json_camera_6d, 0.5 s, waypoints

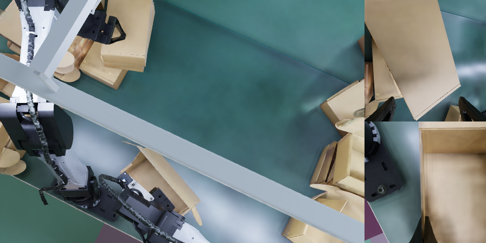R -95 208 986, -26 -6 96, 76 -64 16, 2. L -179 -217 930, 47 6 88, 83 30 -47, 83. Camera 1063, 0 -24 -97
{"right": {"position": [-0.095, 0.208, 0.986], "rotation": [-0.603, -0.770, -0.210, 0.755, -0.636, 0.159], "gripper": 0.002}, "left": {"position": [-0.179, -0.217, 0.930], "rotation": [0.292, -0.952, -0.096, 0.831, 0.302, -0.467], "gripper": 0.083}}

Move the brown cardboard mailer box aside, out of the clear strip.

{"right": {"position": [-0.093, 0.223, 0.991], "rotation": [-0.593, -0.776, -0.215, 0.765, -0.626, 0.152], "gripper": 0.000}, "left": {"position": [-0.179, -0.217, 0.930], "rotation": [0.292, -0.952, -0.096, 0.832, 0.302, -0.466], "gripper": 0.083}}
